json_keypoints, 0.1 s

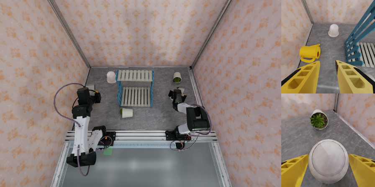R 361 -343 67, 77 -34 -54, -40 -92 1, 93. L 246 330 258, 77 8 -64, 10 -99 0, 35. Camera -160 -4 985, 50 0 -87, 0 -100 -1
{"right": {"points": [268.5, -302.3, 132.6, 383.3, -291.2, 67.2, 338.3, -394.5, 67.8]}, "left": {"points": [154.6, 320.7, 334.8, 249.2, 302.7, 258.0, 243.7, 357.6, 258.2]}}

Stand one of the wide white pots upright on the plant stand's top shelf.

{"right": {"points": [271.3, -303.6, 134.2, 387.8, -292.0, 71.9, 343.5, -395.9, 72.3]}, "left": {"points": [154.6, 320.7, 334.9, 249.3, 302.5, 258.2, 243.7, 357.8, 258.3]}}
